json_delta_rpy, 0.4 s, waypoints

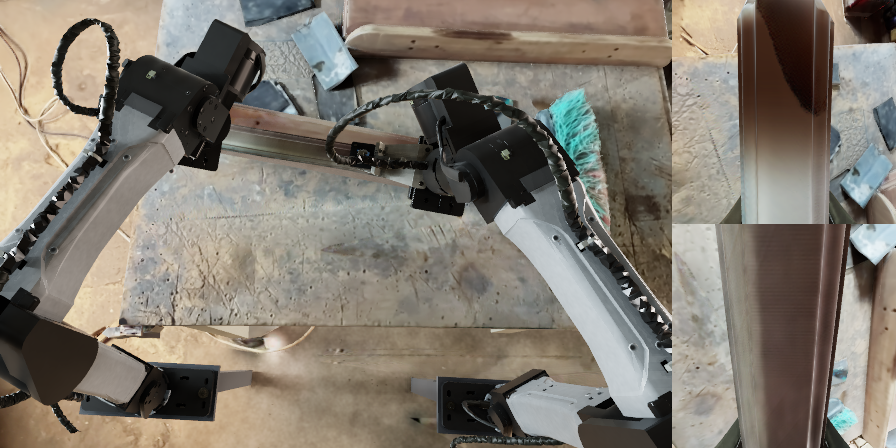R 310 -121 195, 35 10 -93, 93 -13 34, 37. L 358 203 191, 36 34 -87, 93 -14 33, 37. Camera 52 -12 808, 28 1 -96, 5 -100 0

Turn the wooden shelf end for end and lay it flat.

{"right": {"position": {"x": -15.2, "y": 5.3, "z": -8.0}, "rotation": {"roll": 0.9, "pitch": -0.9, "yaw": 0.4}, "grip": 0.00}, "left": {"position": {"x": -18.4, "y": 2.4, "z": -11.5}, "rotation": {"roll": 0.3, "pitch": 0.2, "yaw": 0.1}, "grip": 0.00}}
